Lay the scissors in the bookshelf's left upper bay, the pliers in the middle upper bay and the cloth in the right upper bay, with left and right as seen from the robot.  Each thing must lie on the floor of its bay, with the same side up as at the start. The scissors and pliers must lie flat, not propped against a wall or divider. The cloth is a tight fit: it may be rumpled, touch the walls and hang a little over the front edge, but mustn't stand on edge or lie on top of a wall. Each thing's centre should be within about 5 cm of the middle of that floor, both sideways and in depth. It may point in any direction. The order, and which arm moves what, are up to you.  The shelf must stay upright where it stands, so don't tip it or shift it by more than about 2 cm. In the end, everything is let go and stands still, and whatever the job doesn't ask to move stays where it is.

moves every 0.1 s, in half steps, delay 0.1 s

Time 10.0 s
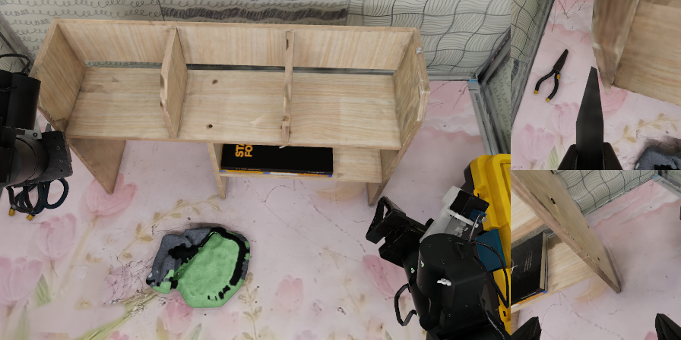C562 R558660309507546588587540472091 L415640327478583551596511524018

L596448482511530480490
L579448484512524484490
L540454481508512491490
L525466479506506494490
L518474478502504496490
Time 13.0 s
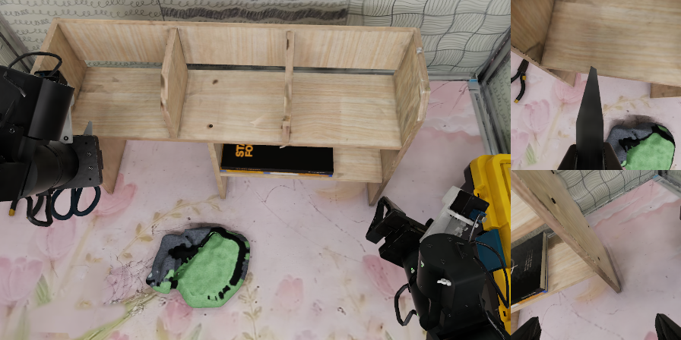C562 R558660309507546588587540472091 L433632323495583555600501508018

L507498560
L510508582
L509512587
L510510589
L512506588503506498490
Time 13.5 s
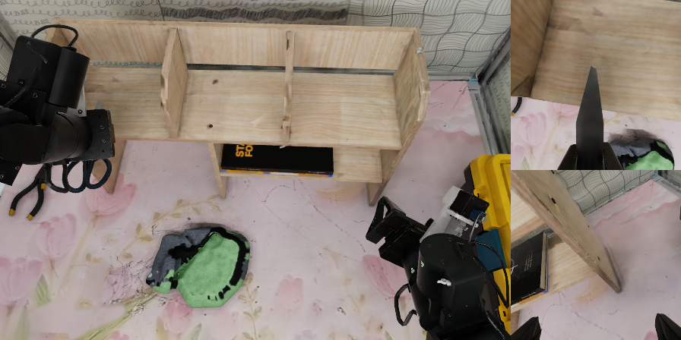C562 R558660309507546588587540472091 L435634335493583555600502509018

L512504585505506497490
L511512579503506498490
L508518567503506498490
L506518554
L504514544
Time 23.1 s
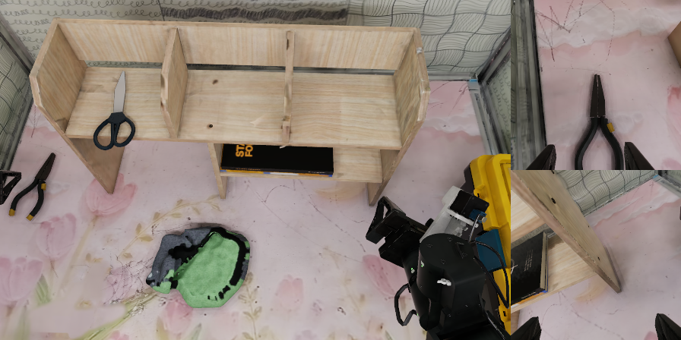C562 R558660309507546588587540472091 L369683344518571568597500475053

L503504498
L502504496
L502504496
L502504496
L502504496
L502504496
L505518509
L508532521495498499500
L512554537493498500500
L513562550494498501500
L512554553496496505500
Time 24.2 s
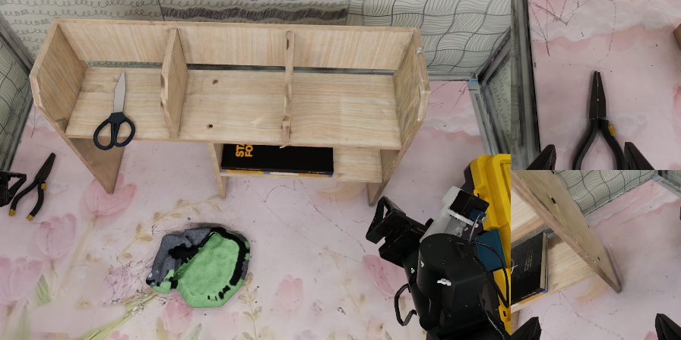C562 R558660309507546588587540472091 L370689346520573566597497475053

L507548549497496506500
L501538541500494507500
L498532536500494507500
L498526529501494506500
L500524523501494506500
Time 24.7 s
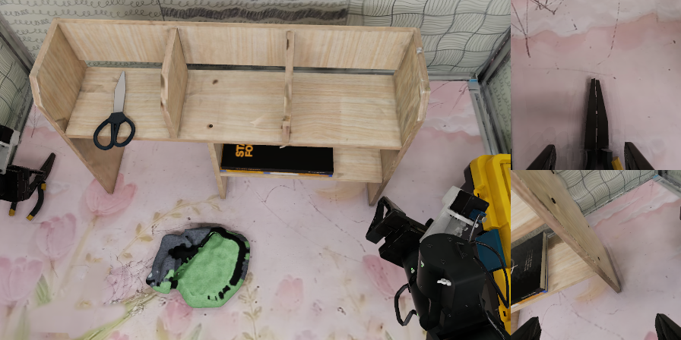C562 R558660309507546588587540472091 L372699353520575563597496474053

L498520520501494506500
L500520516500496504500
L501520513
L503520512
L503518512
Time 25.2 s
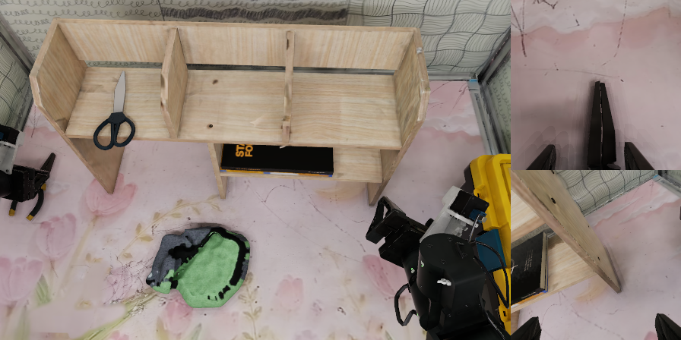C562 R558660309507546588587540472091 L372703355519575564597497475053

L503518512
L503512512
L503510510
L502506508
L502504508
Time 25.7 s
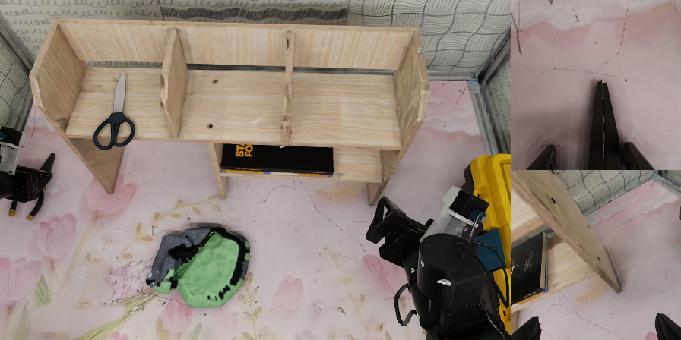C562 R558660309507546588587540472091 L372705355519574564597497475053

L503504505
L503504505
L503506505
L503504505
L503506505
L503506505
L503506505
L503506505
L503506505
L503504505
L502504503
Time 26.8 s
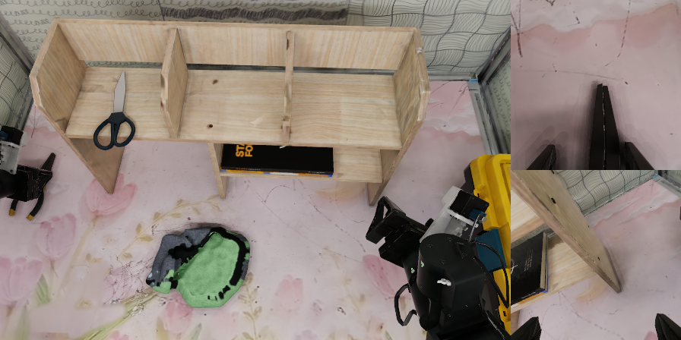C562 R558660309507546588587540472091 L372705356518575564597498476053

hold
hold
hold
L507504496
L513504495
L513506495500500500460
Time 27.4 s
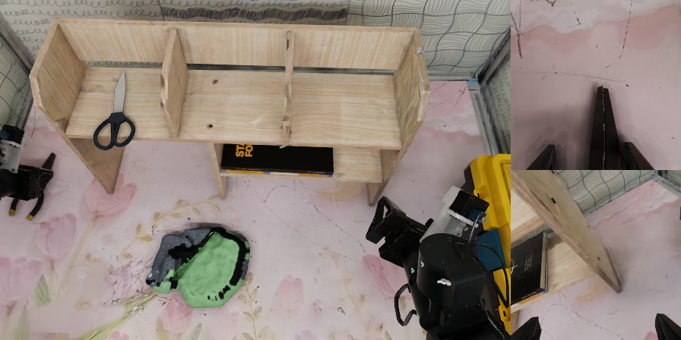C562 R558660309507546588587540472091 L372705357516575564597499476053

L511506491498500501460
L507506489497498499465
L506506487497498499478
L506506487497498499478
L506506487497500499478
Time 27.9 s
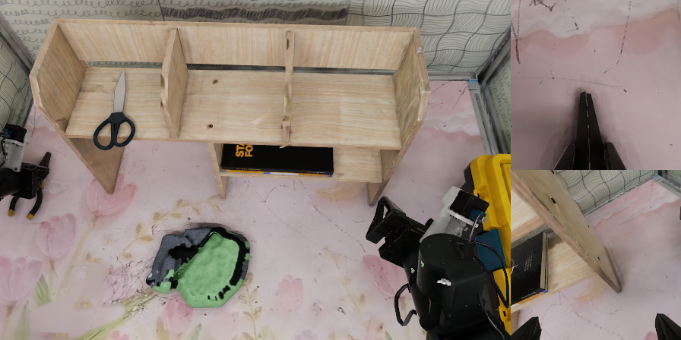C562 R558660309507546588587540472091 L373705358516574565597500477022

L506490483
L507474480
L510438469
L510400457
L518364443
L525342435
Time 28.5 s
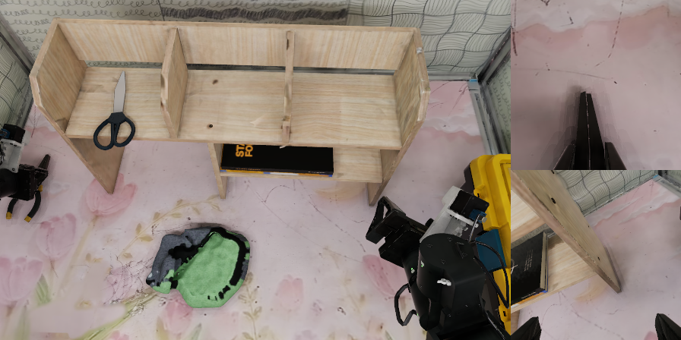C562 R558660309507546588587540472091 L374701354517576562597497477022

L538346422
L547364410500504500490
L551382401496506498490
L552388398495506499490
L556388396496506498490
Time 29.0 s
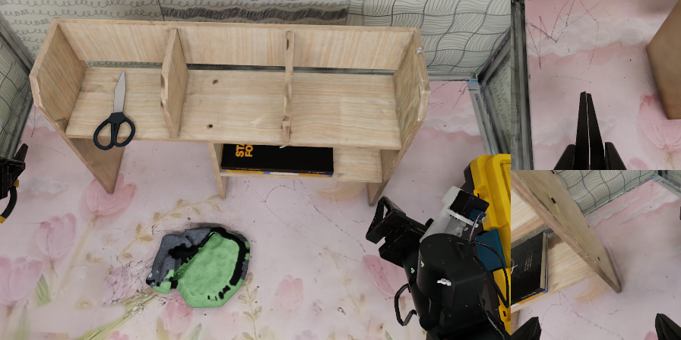C562 R558660309507546588587540472091 L380672342515574566597500477023

L558386397496506498490
L567384404496506498490
L575382410499506498490
L592384419
L601392423
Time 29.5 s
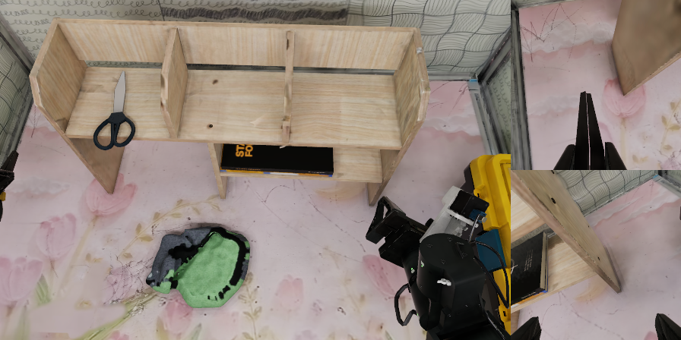C562 R558660309507546588587540472091 L391651327517575564597500474023

L600414438499500498490
L589434451
L576450460497494499490
L546464471499492498490
L545464478502490499490
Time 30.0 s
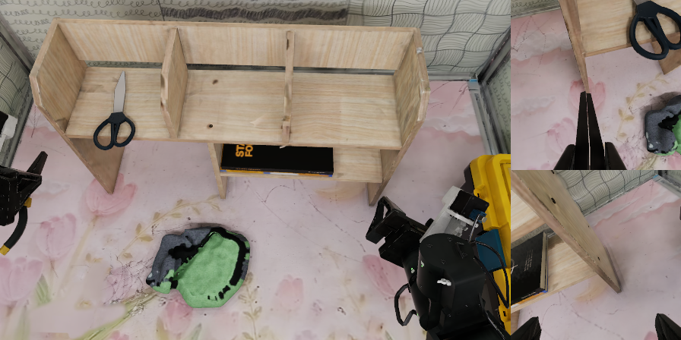C562 R558660309507546588587540472091 L412639319521576561595499469023

L554462485505490501490
L572456488507494500490
L550456490509494499490
L542460497511488498490
L548468500509488499490
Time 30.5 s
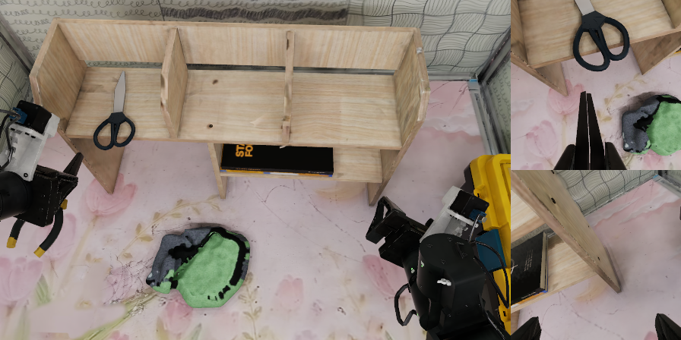C562 R558660309507546588587540472091 L426636317522578559594499467023

L569472504509490499490
L548470507511492498490
L545472513511488498490
L549468518512488497490
L569464520513490499490
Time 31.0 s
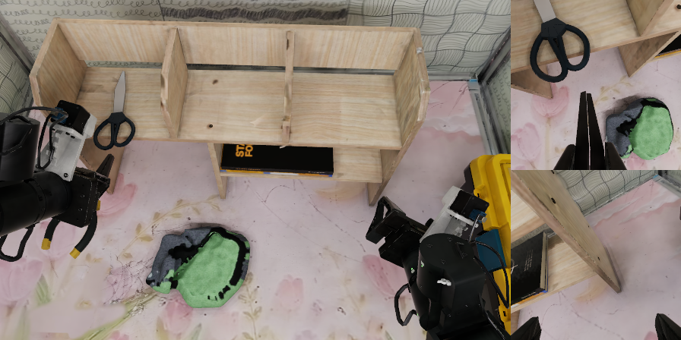C562 R558660309507546588587540472091 L439636317520579558595499467023

L551466517514492496490
L548466519514488496490
L550464519513488495490
L568460521514490496490
L553466516511492496490
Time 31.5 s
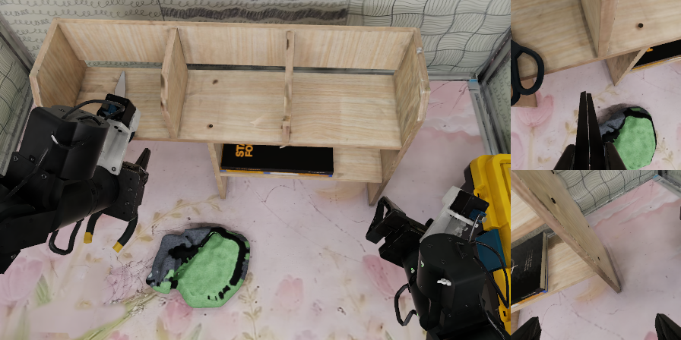C562 R558660309507546588587540472091 L455636319520578559594501467023

L547470514511490496490
L544468516511490496490
L553466516511492496490
L537470511510492497490
L524474509508492498490
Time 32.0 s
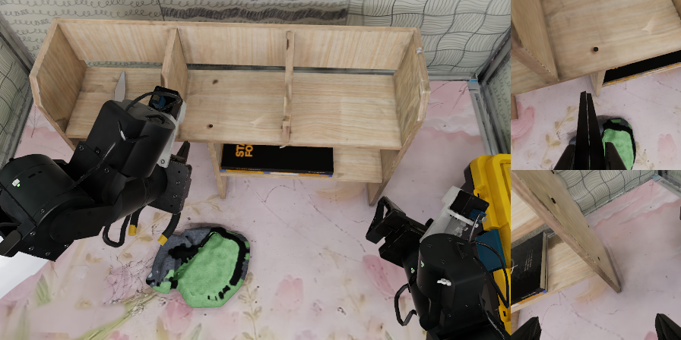C562 R558660309507546588587540472091 L469635321521577560594500466023

L516472507508492498490
L516470507508494498490
L515474505508494498490
L510478506507494500490
L502478503507494500490
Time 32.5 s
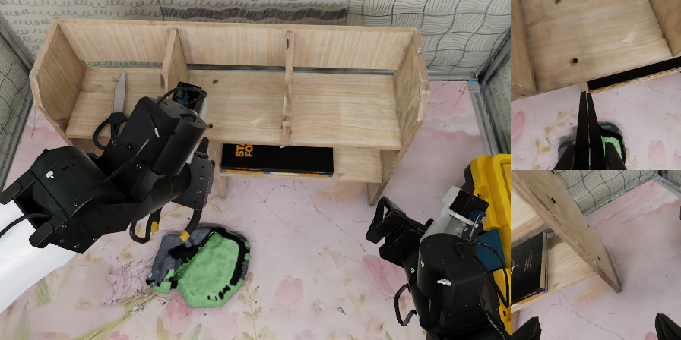C562 R558660309507546588587540472091 L475634322521577560595500467023

L500476504507494500490
L500474504508496498490
L503474505508496498490
L505476504508496498490
L502476503508496498490
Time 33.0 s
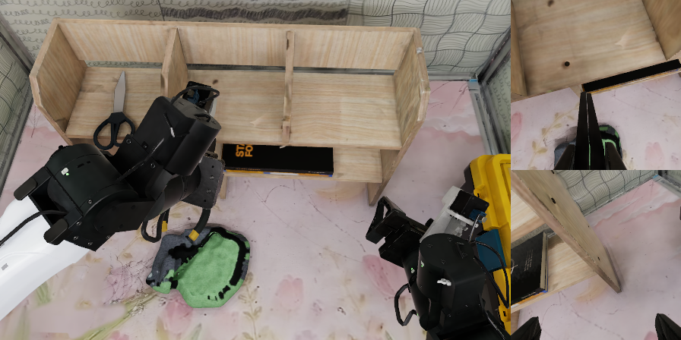C562 R558660309507546588587540472091 L478634322521577560595500468023

L496476505506496499490
L491474505509496499490
L489474504509496499490
L488476503507496500490
L488476503506496499490
